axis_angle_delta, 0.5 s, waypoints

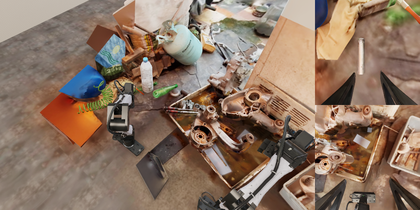R 277 -347 319, 47 3 -88, 1 -100 -3, 92. L 164 508 67, 14 50 -86, 76 -60 -23, 52. Camera -312 -181 1150, 46 38 -80, 64 -77 0

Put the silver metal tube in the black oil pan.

left position: -1.5 1.5 -1.9; rotation: 0.85 -0.51 0.13 1.3; gripper: 4.5
